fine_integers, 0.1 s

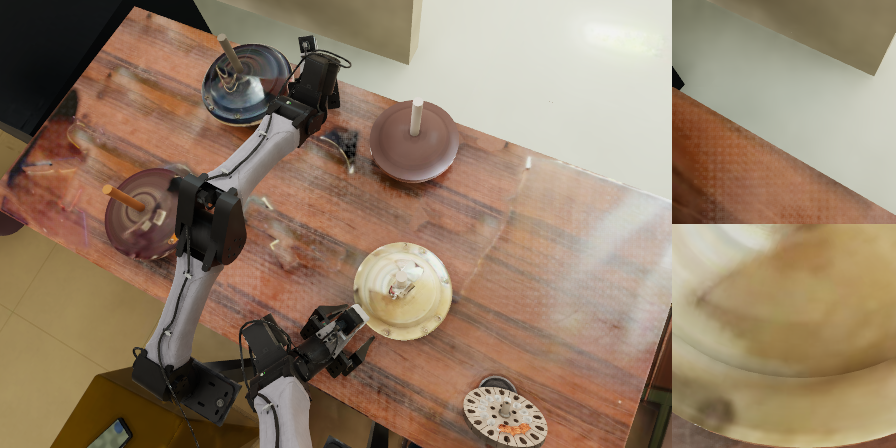R 240 -57 35, 72 -34 -61, -42 -91 2, 73. L 677 249 30, 65 41 -64, 52 -86 -2, 31. Camera 236 -127 851, 19 22 -96, 44 -89 -12
23954,-5703,3525,25910,-5571,12697,7293,67693,24921,3033,-25467,-6941,-11909,3073

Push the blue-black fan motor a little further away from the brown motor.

24044,-5962,3730,25776,-5643,12899,7362,66765,27720,4314,-25451,-6793,-12154,3009
